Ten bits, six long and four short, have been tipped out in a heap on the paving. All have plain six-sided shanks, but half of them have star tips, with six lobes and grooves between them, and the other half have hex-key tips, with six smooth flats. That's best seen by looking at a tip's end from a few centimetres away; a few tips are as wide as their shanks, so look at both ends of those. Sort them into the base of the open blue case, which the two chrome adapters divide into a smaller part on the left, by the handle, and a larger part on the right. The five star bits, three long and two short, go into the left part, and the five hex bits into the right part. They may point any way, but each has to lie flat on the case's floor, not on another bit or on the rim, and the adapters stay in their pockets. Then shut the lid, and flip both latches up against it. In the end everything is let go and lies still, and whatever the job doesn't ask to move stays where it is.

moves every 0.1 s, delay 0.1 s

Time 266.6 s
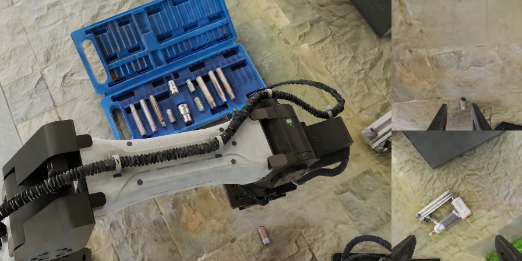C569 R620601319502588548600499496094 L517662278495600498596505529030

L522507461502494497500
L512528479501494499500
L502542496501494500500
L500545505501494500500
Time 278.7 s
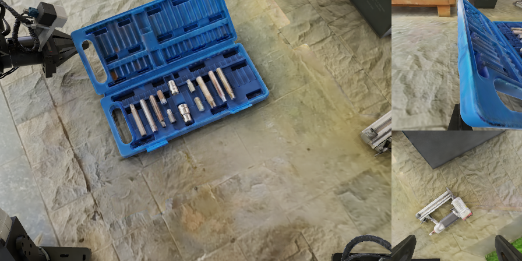C569 R620601319502588548600499496094 L435669362584538538541499409000

L510460481
L515457475
L518459471
L522466466498502497500
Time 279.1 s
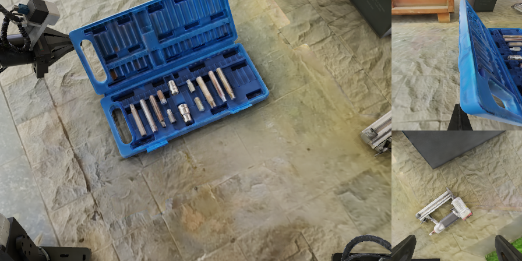C569 R620601319502588548600499496094 L435657356582540541544503410000

L525472463497502497500
L528480460497503497500
L530485458496503497500
L532491457496503499500
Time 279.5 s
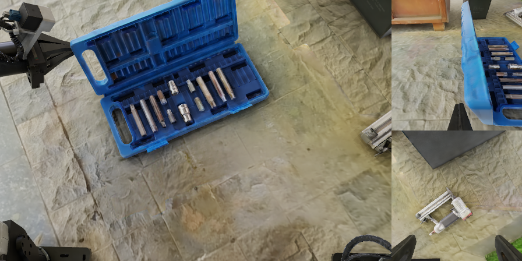C569 R620601319502588548600499496094 L439649346582539542544503410000

L533495457495503501500
L538494460491502511500
L540491464488501520500
L542502465483500528500
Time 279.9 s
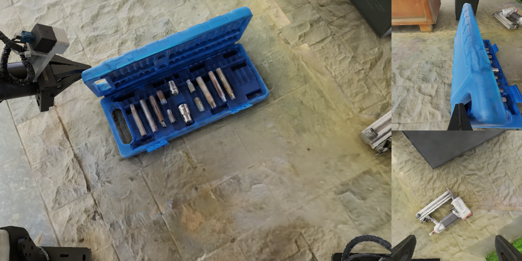C569 R620601319502588548600499496094 L451643331580546539541506409000

L539519463477497533500
L530536468475494537500
L520543472476492539500
L509544480480491538500
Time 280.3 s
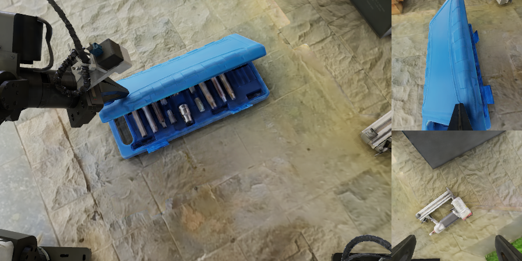C569 R620601319502588548600499496094 L465646319567570526534502406000

L503544486483491536500
L498541493486491532500
L496536495490493528500
L495529499493494523500
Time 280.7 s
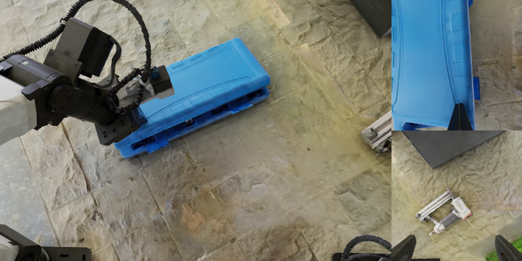C569 R620601319502588548600499496094 L470659312539591513537498407000

L496525501496495519500
L495517503498496514500
L495510504499497510500
L496505505500498507500
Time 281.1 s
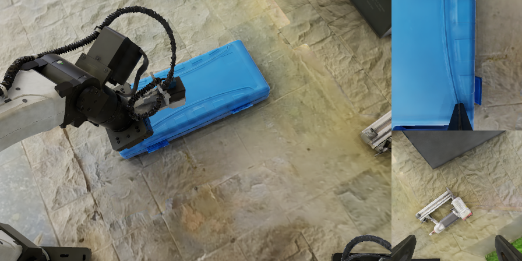C569 R620601319502588548600499496094 L470664311528595511540498408000

L497504505500499506500
L498504505500500506500
L498504504500500506500
L499504503500500505500
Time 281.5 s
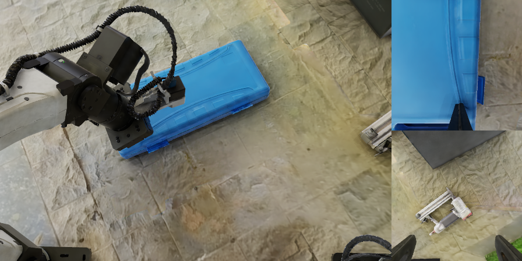C569 R620601319502588548600499496094 L469665312526596511541499409000

L499503501500500503500
hold
hold
hold
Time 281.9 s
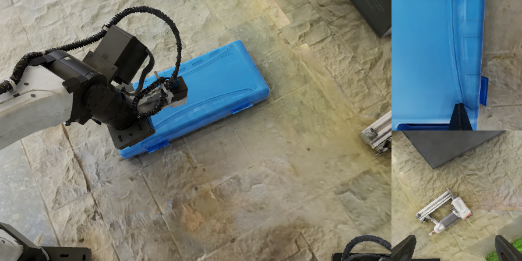C569 R620601319502588548600499496094 L469665312523597511541500409000

hold
L501489498
L502477496
L512476480498500505500
L521479464496500509500
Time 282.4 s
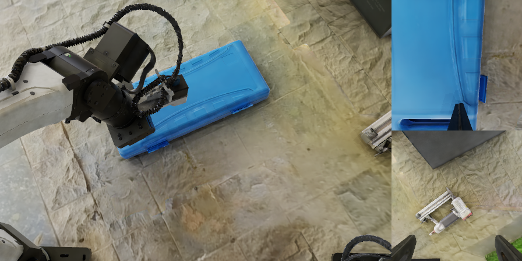C569 R620601319502588548600499496094 L469663312521597511541501409000

L523494452493499513500
L519505451492496515500
L505520473493494512500
L495529492495493509500
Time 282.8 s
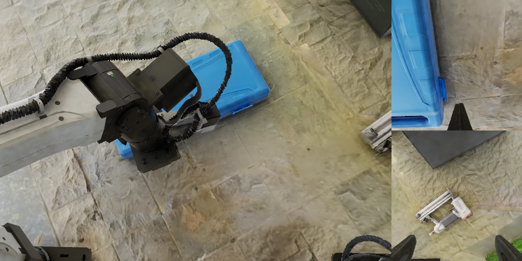C569 R620601319502588548600499496094 L480662297508600504536501407000

L489529506498494504500
L488528511500496501500
L491520510501497500500
L496512507
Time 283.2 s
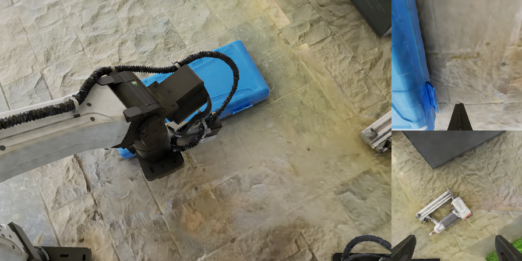C569 R620601319502588548600499496094 L476670298502600502541501409000

L499506504
L499505503
L498505501
L497505501
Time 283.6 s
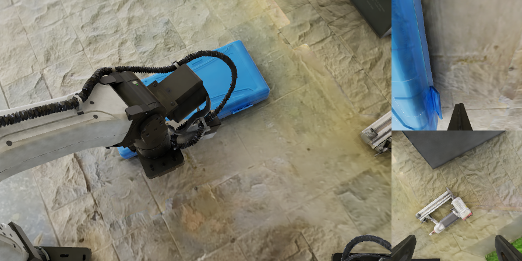C569 R620601319502588548600499496094 L477670299503600503541502409000

L497504500
L498502501
hold
hold
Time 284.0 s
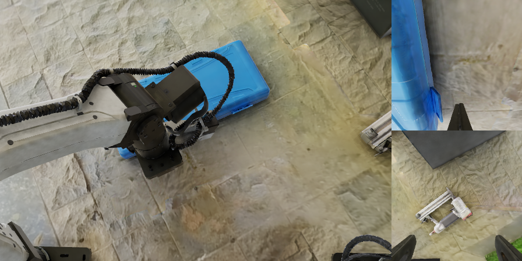C569 R620601319502588548600499496094 L476671299503600503542502409000

hold
hold
L498500503
L496500508
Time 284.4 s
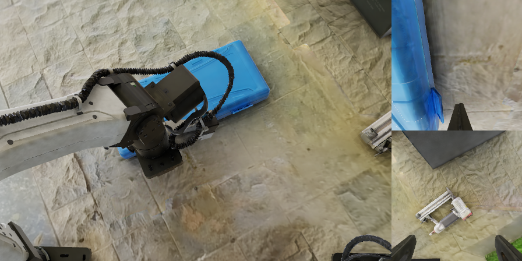C569 R620601319502588548600499496094 L476672300503600503541502409000

L494500511
L495499513
L496499514
L496498516
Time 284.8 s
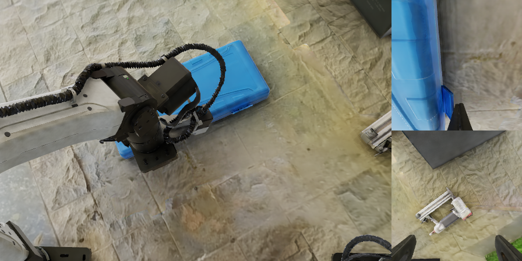C569 R620601319502588548600499496094 L474672302504600502541500409000

L497498516
L498497515
L499497512503500501500
L501496510
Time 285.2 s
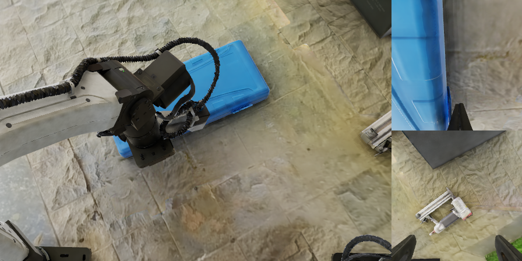C569 R620601319502588548600499496094 L472673304504600500542499409000

L503496508
L503496508
L503496508
L503496508
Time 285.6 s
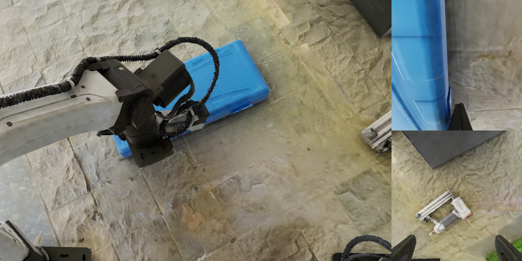C569 R620601319502588548600499496094 L472672304504600500541499409000

L502497507
L500498505
L499500503
L499500502
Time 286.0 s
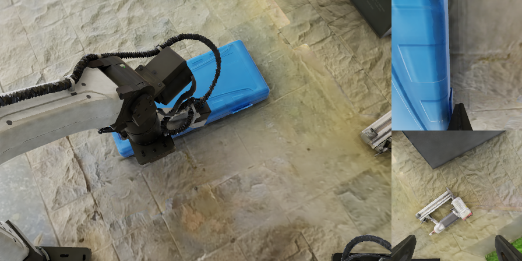C569 R620601319502588548600499496094 L473671305504600501541500409000

L499500502
L499500502
L499500502
L508497494
L516494486
L533490478
L548487470500500498500
L563490483499499495500
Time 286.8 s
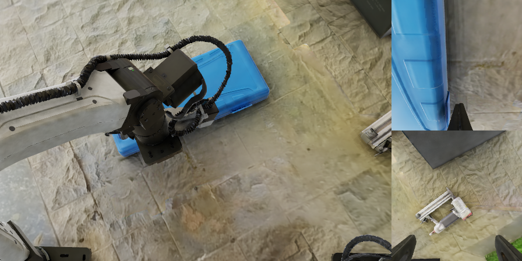C569 R620601319502588548600499496094 L482668304505600508539505408000

L567496497497497494500
L569501512497496493500
L570502515497497492500
L561506515497498492500
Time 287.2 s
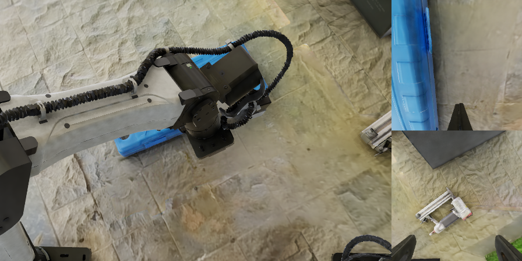C569 R620601319502588548600499496094 L505666312513598513541506409000

L553511515497500493500
L528517509495500496500
L510521505493500498500
L502516495493501498500
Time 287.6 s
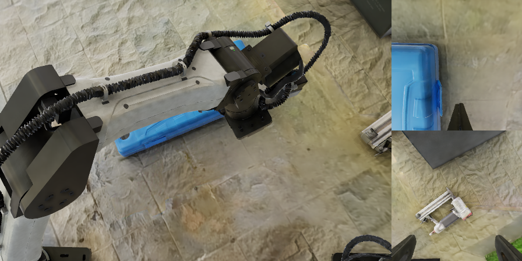C569 R620601319502588548600499496094 L516670319517597515542507410000

L503509493494501497500
L506504489494502497500
L507504486494503497500
L507505485494503498500
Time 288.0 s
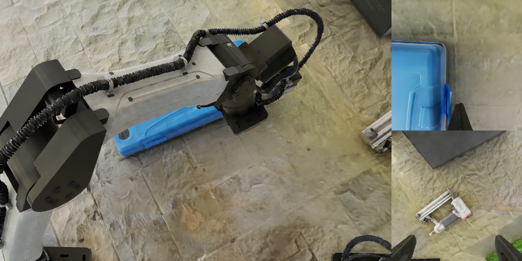C569 R620601319502588548600499496094 L515671321516597515544507410000

L507504485494503497500
L506504486494503498500
L504504489495502498500
L502504491496501499500
L501504493
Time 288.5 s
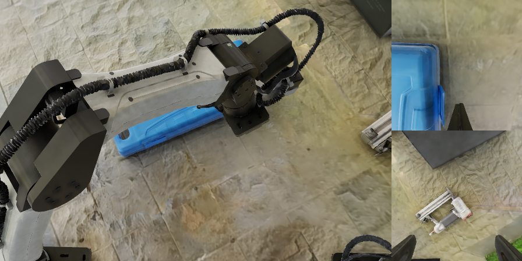C569 R620601319502588548600499496094 L516671319519597511543502410000

L500504495
L499504496
L499503497
L499502497
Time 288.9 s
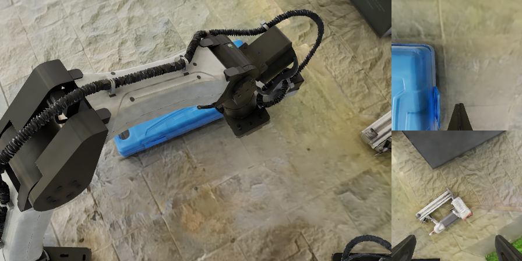C569 R620601319502588548600499496094 L517672319520598510542501409000

L498502498
L498501499
L498501500
hold
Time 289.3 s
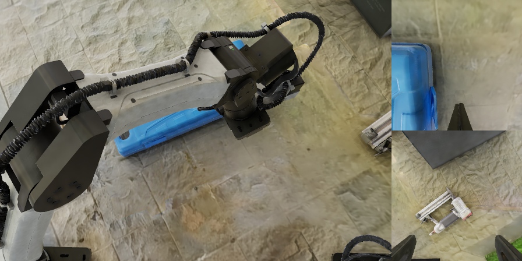C569 R620601319502588548600499496094 L517672318519598509542501409000

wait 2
L496500505
L494500509
L492500513
L491500516
L490499520
L491497521
L496494517
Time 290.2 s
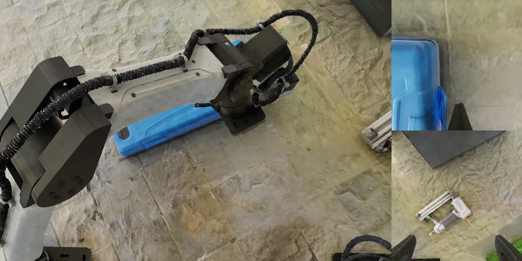C569 R620601319502588548600499496094 L515674320518598509542500409000

L499492514
L499493513
L499493512
L499493511
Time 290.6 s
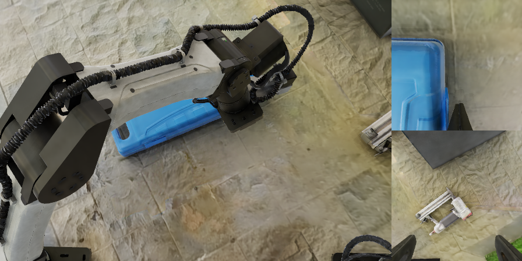C569 R620601319502588548600499496094 L514674322519598508542500409000

L499492511
L499493510
L499495508
L498497506
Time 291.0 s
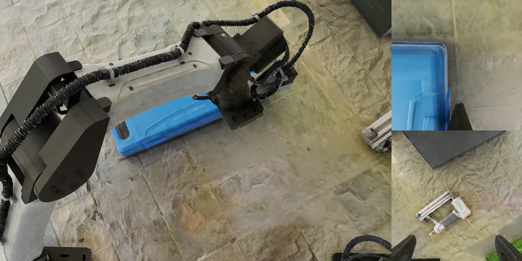C569 R620601319502588548600499496094 L514672323520598508541499409000

L498499505
L498500504
L498499504
L498500504
L498500504
L498500503
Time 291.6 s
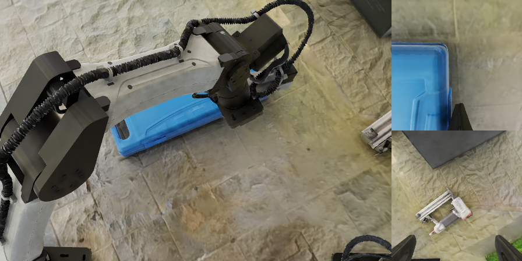C569 R620601319502588548600499496094 L514672323520598508541499409000

L499500502
L499500502
L499500502
L499500502
L499500502
L499500502
L499500502
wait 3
L502495491
L505490480
L504481463502500500514
L502472446502500498506
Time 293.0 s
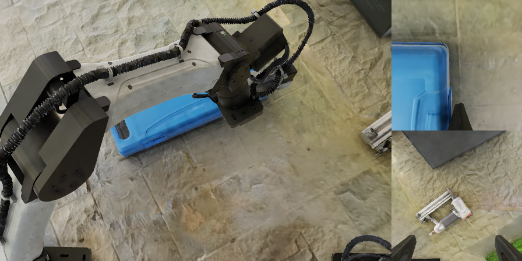C569 R620601319502588548600499496094 L514672323518598510542501409003

L480462436502501493513
L463454435503501486508
L450451438504501481521
L451451444506501478514
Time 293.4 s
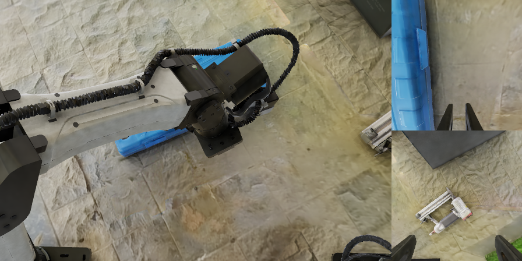C569 R620601319502588548600499496094 L498663305519597515542505409022

L452456448506502477520
L450461447504503478514
L450465446503504479520
L450468443501506480513
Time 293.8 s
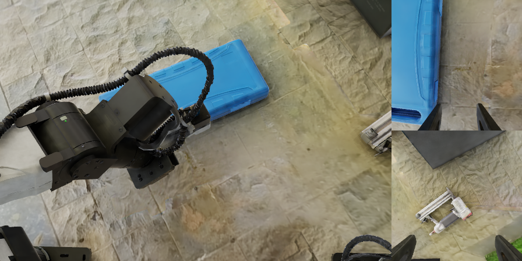C569 R620601319502588548600499496094 L479651296534590527547509412045

L459479446498508485512
L469490450495510490506
L487503459491511495500
L498509466490511497500
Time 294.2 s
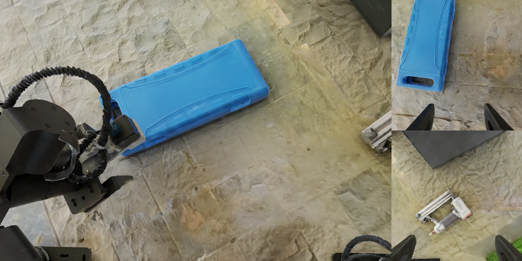C569 R620601319502588548600499496094 L463639288547580537550510414059

L505511472490511497500
L507508475491509496500
L508506477492509495500
L509505478493508495500
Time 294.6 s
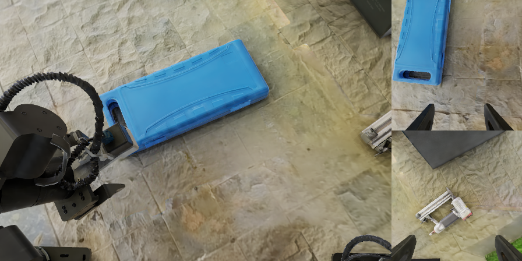C569 R620601319502588548600499496094 L462641286546582533548508413059

L508505481493507496500
L508501485495506496500
L507498490497504496500
L505498494498503497500
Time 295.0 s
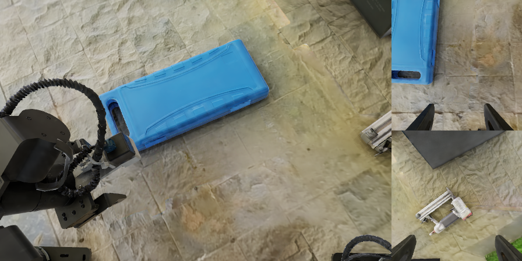C569 R620601319502588548600499496094 L463643282548583527544503410059

L502499497
hold
hold
hold
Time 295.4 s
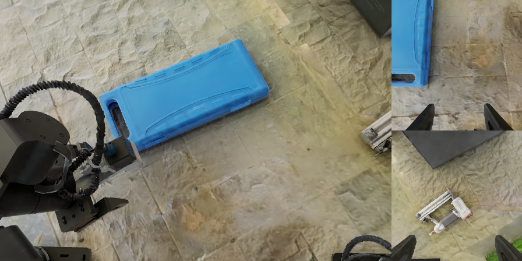C569 R620601319502588548600499496094 L464643280551583524542500409059

hold
hold
hold
hold
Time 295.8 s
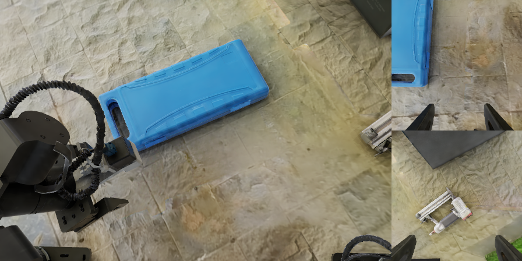C569 R620601319502588548600499496094 L464643280551583524542500409059

hold
hold
hold
hold
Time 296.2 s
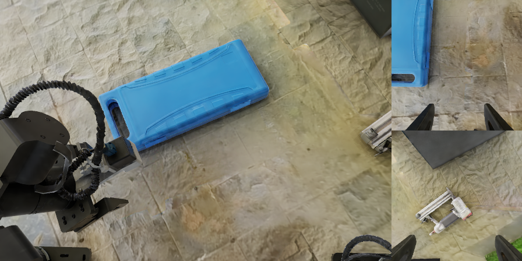C569 R620601319502588548600499496094 L464643280551583524542500409059

hold
hold
hold
hold
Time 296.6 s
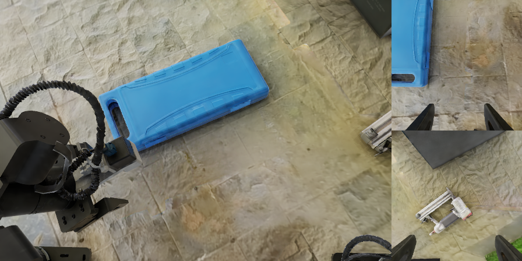C569 R620601319502588548600499496094 L464643280551583524542500409059

done
